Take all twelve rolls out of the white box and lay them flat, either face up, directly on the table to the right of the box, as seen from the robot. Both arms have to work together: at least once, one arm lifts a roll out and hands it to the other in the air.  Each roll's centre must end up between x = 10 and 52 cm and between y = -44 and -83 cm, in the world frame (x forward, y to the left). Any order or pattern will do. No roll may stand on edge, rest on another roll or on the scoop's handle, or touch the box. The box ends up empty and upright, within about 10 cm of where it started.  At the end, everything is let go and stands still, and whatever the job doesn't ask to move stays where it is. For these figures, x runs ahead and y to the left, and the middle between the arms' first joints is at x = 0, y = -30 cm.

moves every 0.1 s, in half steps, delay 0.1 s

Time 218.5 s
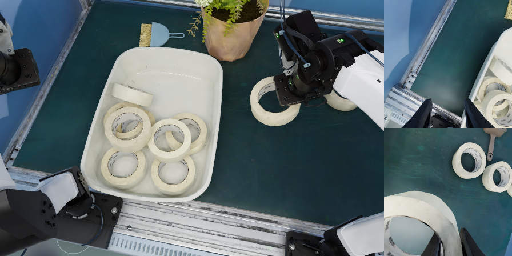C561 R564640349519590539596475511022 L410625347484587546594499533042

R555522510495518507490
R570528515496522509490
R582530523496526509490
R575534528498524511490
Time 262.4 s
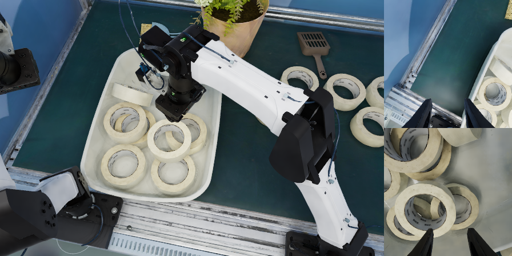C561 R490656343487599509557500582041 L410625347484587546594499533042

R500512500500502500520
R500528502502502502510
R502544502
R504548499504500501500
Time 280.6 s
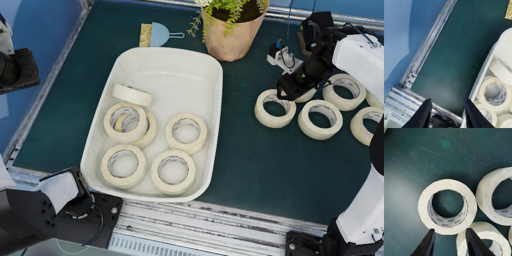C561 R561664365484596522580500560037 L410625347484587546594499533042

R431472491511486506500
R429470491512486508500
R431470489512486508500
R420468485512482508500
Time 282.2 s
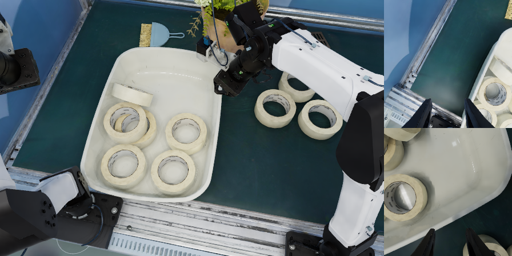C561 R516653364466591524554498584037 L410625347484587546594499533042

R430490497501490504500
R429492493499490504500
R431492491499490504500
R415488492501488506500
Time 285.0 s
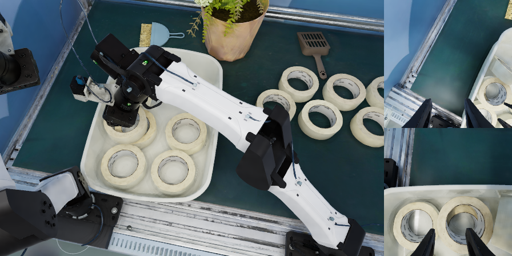C561 R450653337448585507512499599037 L410625347484587546594499533042

R488520492498500498500
R489522494
R487522494
R489518494
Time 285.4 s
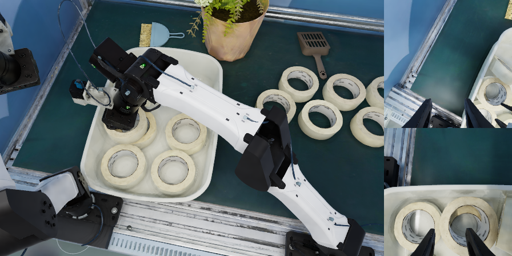C561 R450655337449586506512500599037 L410625347484587546594499533042

R489516494
R487506496
R487500498
R487500498
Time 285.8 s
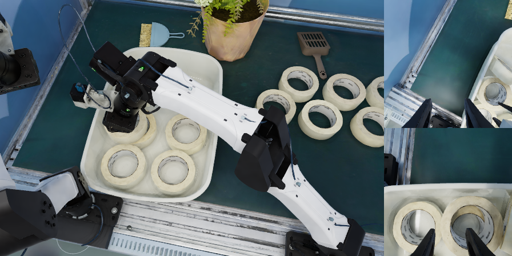C561 R450657336449586506512500599037 L410625347484587546594499533042

R487500498
R487500498
R487500498
R489500498
R489500498
R487500498
R489500498
R489500498
R489500498
R489500498
R489500498
R489500498
R492500500
R492500500
R492500500
R492500500
R492500500
R492500500
R492500500
R492500500
R492506500500500502527
R490512500502500502527
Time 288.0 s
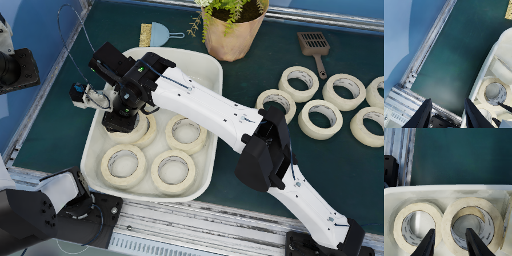C561 R450656336449586506512500599049 L410625347484587546594499533042

R489526498502500502514
R491542496
R493542497
R488524502507502505500
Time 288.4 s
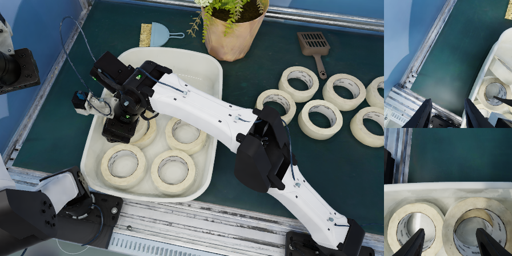C561 R450666334452588503511502599063 L410625347484587546594499533042

R485508507510502510500
R485498509510502510500
R488486510510502510500
R488474512510502512500
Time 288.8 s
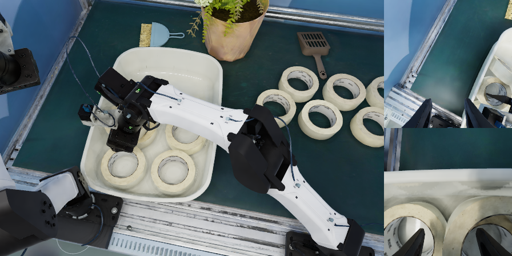C561 R450675334453588503511503599063 L410625347484587546594499533042

R490474512510502510500
R494478509510502508500
R492474510510502508500
R494474509508502509500
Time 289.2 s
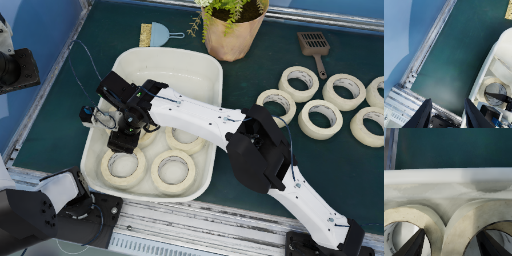C561 R449676334451587504511502599063 L410625347484587546594499533042

R495478507507502507500
R499484506507502505500
R499484504505502503500
R501484504505502503500
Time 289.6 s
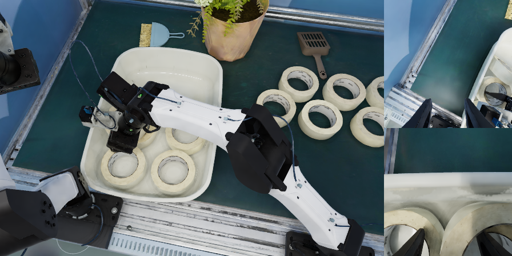C561 R448676335449586505511501599063 L410625347484587546594499533042

R501482504
R501482504
R503484504
R503484504
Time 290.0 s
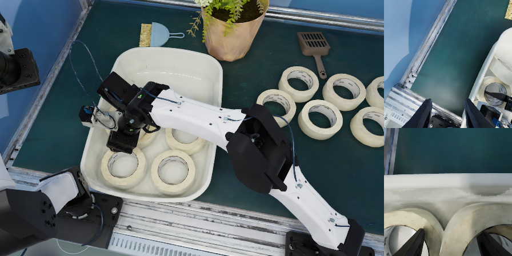C561 R448676335449586505511500599063 L410625347484587546594499533042

R503484504
R502484502
R502482502
R502484502
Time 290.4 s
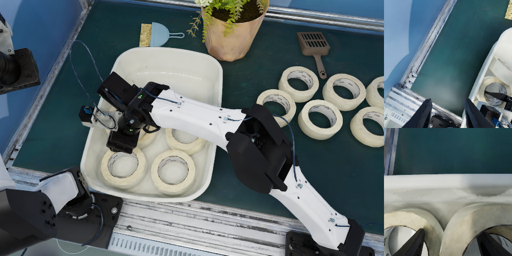C561 R448677335449586506511500599063 L410625347484587546594499533042

R505484503
R503484504
R503484504
R503484504
R503484504
R503484504
R502484502
R502484502
R502484502
R500484500
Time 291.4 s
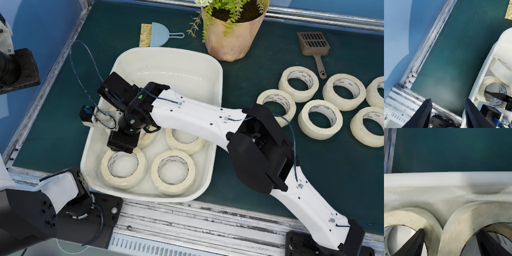C561 R449676335449586507512499599063 L410625347484587546594499533042

R500486500
R498486500
R498486500
R498486500
R498484500
R498486500500500502460
R498486500500500502460
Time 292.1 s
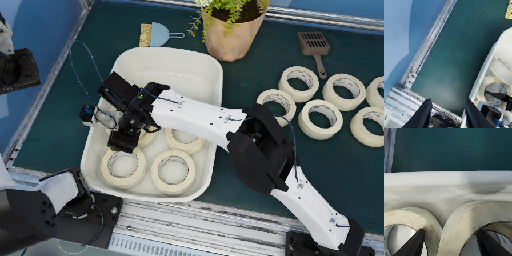C561 R449676335449586507512499599045 L410625347484587546594499533042

R498486500500500502460
R500488498500500502471
R498488498500500502471
R498488498500500502471
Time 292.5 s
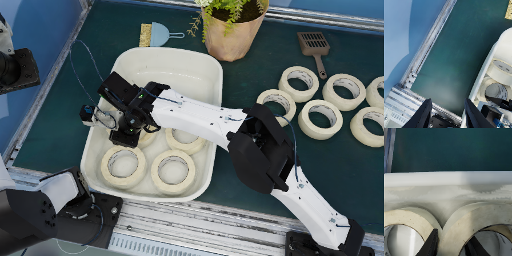C561 R449676335449586507512499599029 L410625347484587546594499533042

R498488498
R498488498
R498488498
R498488498
R497480494
R496472491
R492448477
R486424470
R488400468503500506490
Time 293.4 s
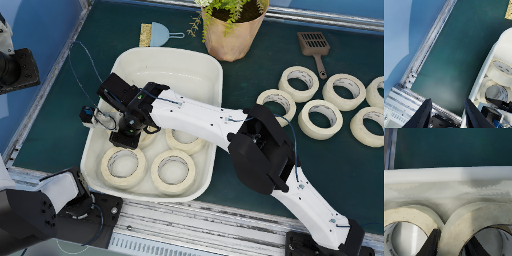C561 R450676332453588505513501599029 L410625347484587546594499533042

R487380472506500509490
R513380504508506511490
R537392534508510509490
R557422554507514505490
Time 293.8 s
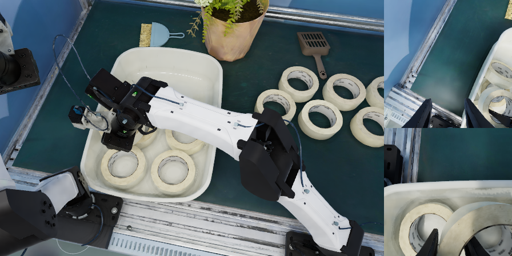C561 R450661328450586506512500599029 L410625347484587546594499533042

R572452568504516501490
R581476570502516500490
R556488550502510498490
R551484541504508501490
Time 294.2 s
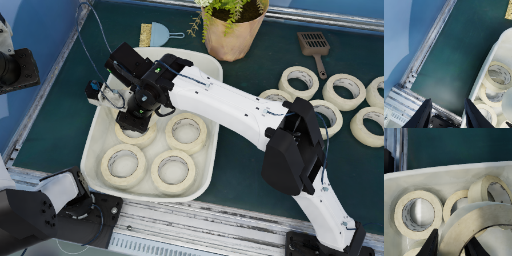C561 R462655338452587511523501597029 L410625347484587546594499533042

R553474543505508503490
R564468545507508505490
R545464542507504507490
R552466547507506507490
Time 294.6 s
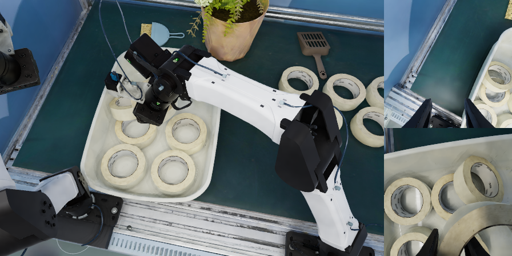C561 R472654343454588513529501596029 L410625347484587546594499533042

R555472542507506507490
R569476540505508505490
R547474532505504507490
R550470535508504509490
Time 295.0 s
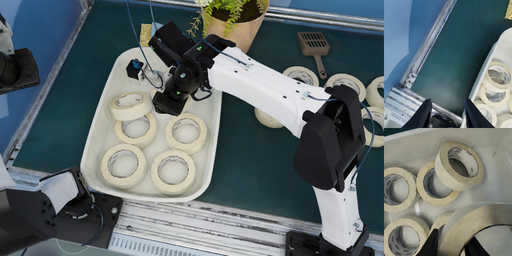C561 R483652349456588516536500593029 L410625347484587546594499533042

R555474532507504507490
R569478532505506505490
R548478527507504507490
R554478528507506507490
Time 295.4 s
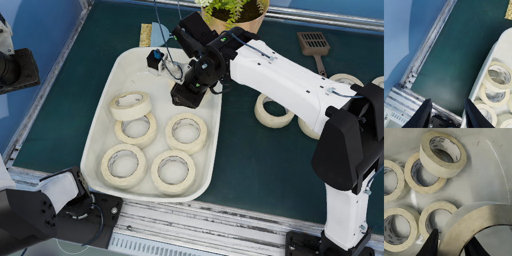C561 R494650352457588519541500591029 L410625347484587546594499533042

R559480523507506507490
R570480523507508507490
R549480521507504507490
R554480524507506507490
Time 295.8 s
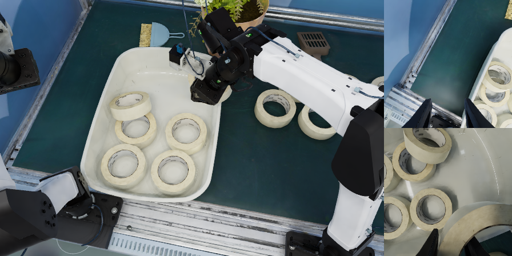C561 R504649354459588521547500588029 L410625347484587546594499533042

R559484519507506507490
R574490512505506505490
R553488512507504505490
R555486512509506506490
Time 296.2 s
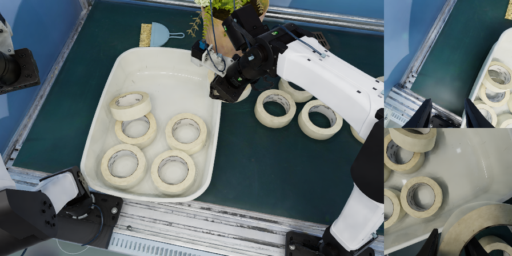C561 R516648355460588524553500585029 L410625347484587546594499533042

R558490507507506507490
R572494503505508505490
R554490508507504505490
R556492506507506505490
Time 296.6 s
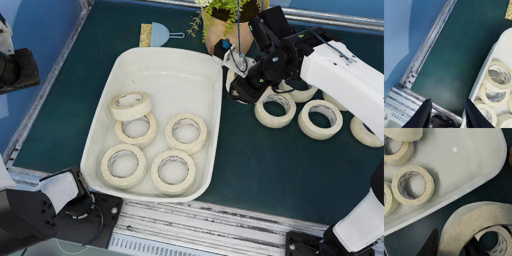C561 R529647355462588528560500580029 L410625347484587546594499533042

R558498497507506505490
R570502491505508505490
R555496498507506505490
R553496498509506504490
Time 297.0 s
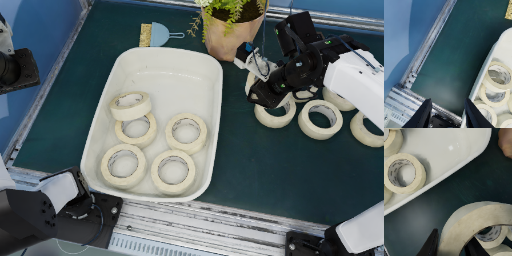C561 R541648352464588531566500575029 L410625347484587546594499533042

R555502491507506505490
R566508481505508503490
R551504492507506503490
R551506488507508503490
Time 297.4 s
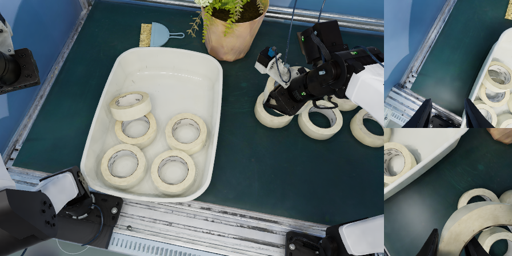C561 R552649348467588534572500570029 L410625347484587546594499533042

R554510484507508503490
R564516473505510503490
R549508489507508503490
R550508495507510503490
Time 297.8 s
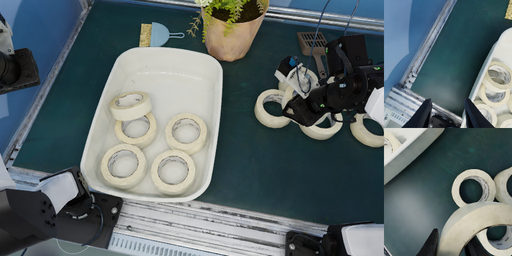C561 R562651343470588537578500563029 L410625347484587546594499533042

R555512500507512503490
R568520495507516503490
R582516503507520503490
R579512509507520503490
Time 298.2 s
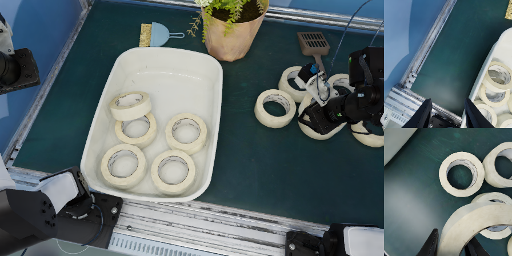C561 R573654340475588540585500553029 L410625347484587546594499533042

R580510515509520502490
R554508514509512502490
R555510510507512503490
R562510506507514503490
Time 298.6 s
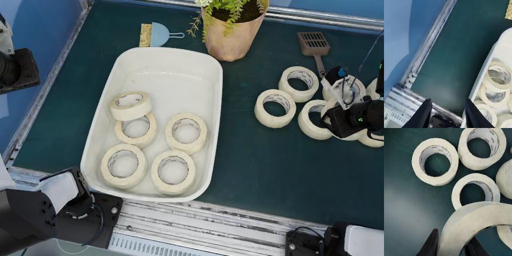C561 R585656340480588543591500541029 L410625347484587546594499533042

R576512504507518503490
R562512504504514501490
R557514499504512501490
R560518495504514501490
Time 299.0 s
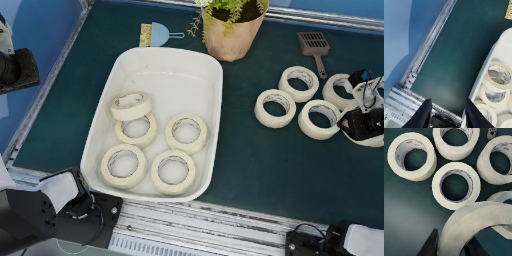C561 R596657339486587547596500529029 L410625347484587546594499533042

R575522488504518501490
R562518494504514501490
R558516493504514501490
R561518486505514503490
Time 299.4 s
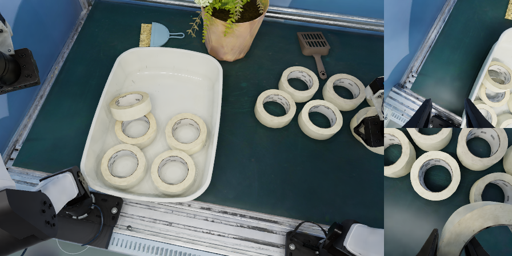C561 R607658335493587549599499516029 L410625347484587546594499533042

R571524476505520503490
R560522482502514502490
R554524482504512501490
R555526479504514501490
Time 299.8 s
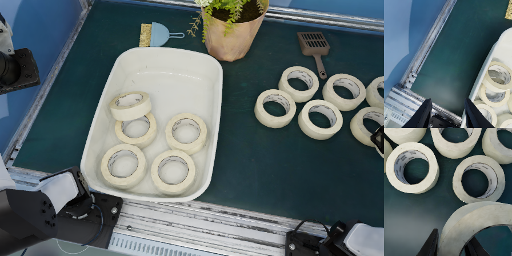C561 R617661330499587549600499503029 L410625347484587546594499533042

R562528472505516503490
R549524480504512501490
R533530494504506501490
R522536498
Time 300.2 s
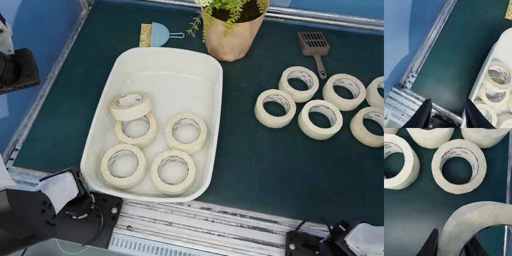C561 R626664325505587549600500491029 L410625347484587546594499533042

R522540498504500501490
R522536498504502501490
R521528502506500499490
R516520507506498499490
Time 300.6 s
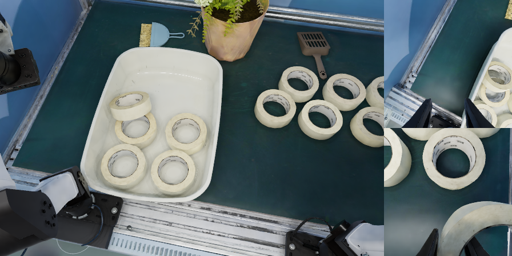C561 R628669323505587548599500489029 L410625347484587546594499533042

R512520510506496499490
R508522511506496501490
R506526509504496501490
R503528507505496503490
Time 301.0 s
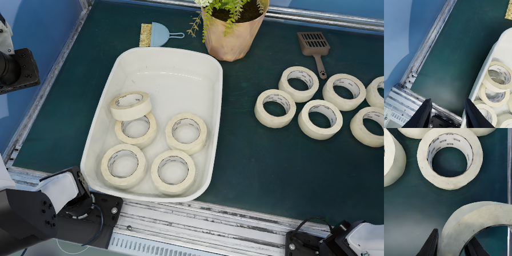C561 R628671323506587549599500488029 L410625347484587546594499533042

R505524507504496501490
R506518509504496501490
R506512509504496501490
R504510509504496501490
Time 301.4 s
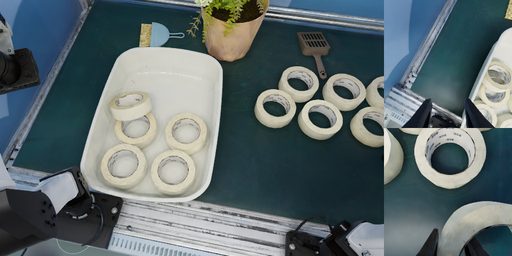C561 R629673323506587549599500488029 L410625347484587546594499533042

R503510507504496501490
R502510508504496501490
R502510508503496504490
R503508507503496504490
